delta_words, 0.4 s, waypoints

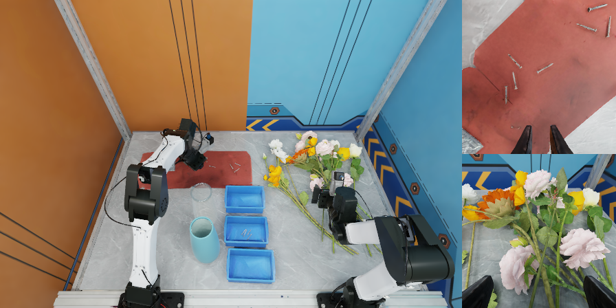R 370 817 499, 14 41 90, 99 -6 -13, 94. L -137 827 618, 22 94 25, 74 1 -68, 19. Camera 900, 0 77 63, 100 1 0

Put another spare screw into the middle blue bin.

R right 0 L left 32 down 30 away 48 tipaway 6 cw 3 tipright 4 open 1
